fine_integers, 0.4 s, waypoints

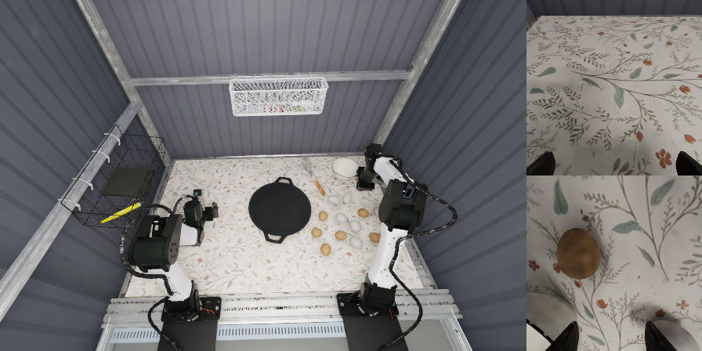R 480 -415 71, 26 -10 -96, -94 20 -28, 51. L 404 318 56, 88 7 -48, 7 -100 -2, 93. Camera -132 45 890, 64 0 -77, -2 -100 -2
48030,-41520,7071,-18642,23205,-3641,5088,40352,31828,5579,-26501,-714,-15779,9320

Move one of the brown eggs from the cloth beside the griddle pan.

50710,-45510,7011,-17308,23849,-3687,5170,40366,31829,5600,-26495,-716,-15789,9320
